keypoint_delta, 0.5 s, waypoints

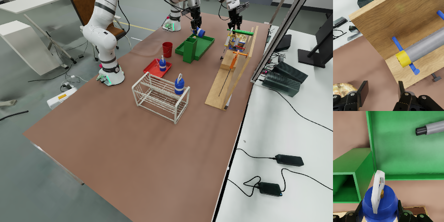R 254 531 1215, 26 94 -23, 58 5 82, 57. L 584 540 1230, 39 87 -29, -81 17 -57, 54. Camera 757, -1 80 59, 100 1 0

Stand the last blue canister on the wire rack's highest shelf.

R459449344503517574468504499 L426497428532499516525443421
